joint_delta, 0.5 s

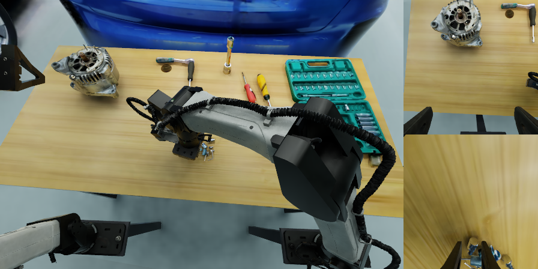R joints 55 131 102 -62 0 -20, 251 45 22, -1 0 -100, 96 -27 -1, 24. L joints 13 78 98 -83 6 12, 279 357 316, 46 0 -89, -1 -100 -1, 94. Camera 57 -3 575, 41 3 -91, 4 -100 -2

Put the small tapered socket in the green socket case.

R500504490512500500499
